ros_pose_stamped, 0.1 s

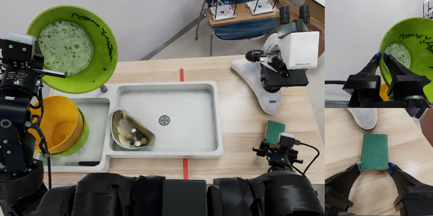R 241 -344 17, 75 -23 -62, -28 -96 1, 55. L 340 353 524, 99 12 -4, 8 -84 -54, 4. Camera -4 10 864, 43 9 -90, 2 -100 -9
right_pose: {position: {x: 0.2408, y: -0.3439, z: 0.0174}, orientation: {x: 0.890, y: -0.127, z: 0.433, w: 0.066}}
right_gripper: {position: 0.0549}
left_pose: {position: {x: 0.3404, y: 0.3527, z: 0.5240}, orientation: {x: -0.704, y: 0.157, z: -0.652, w: 0.234}}
left_gripper: {position: 0.0045}

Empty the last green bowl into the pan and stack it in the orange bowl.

right_pose: {position: {x: 0.2408, y: -0.3409, z: 0.0155}, orientation: {x: 0.892, y: -0.123, z: 0.431, w: 0.063}}
right_gripper: {position: 0.0134}
left_pose: {position: {x: 0.3342, y: 0.3824, z: 0.5150}, orientation: {x: -0.728, y: 0.109, z: -0.637, w: 0.229}}
left_gripper: {position: 0.0000}
